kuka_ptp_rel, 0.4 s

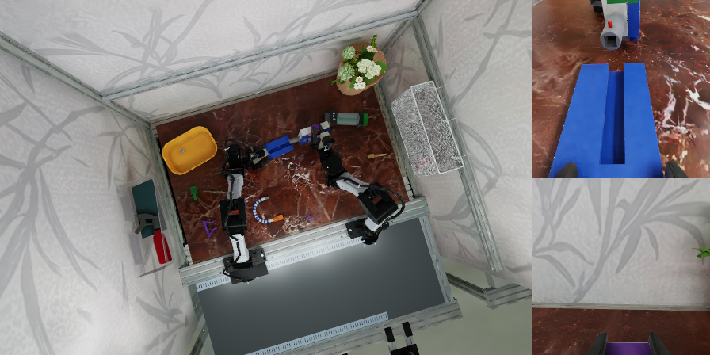R joints 23 112 47 66 20 0, 493 -163 187, 100 4 3, 4 -100 -1, 28. L joints -11 136 81 4 62 48, 458 65 31, 12 -92 -38, -99 -13 -1, 58. Camera 285 116 1378, 5 -1 -100, -27 -96 0

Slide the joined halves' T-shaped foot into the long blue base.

R: PTP_REL {A1 1.71, A2 2.52, A3 1.35, A4 3.12, A5 1.67, A6 -1.21}
R: GRIP(16.4)
L: PTP_REL {A1 1.43, A2 0.94, A3 0.95, A4 -2.50, A5 0.79, A6 2.75}
L: GRIP(57.9)
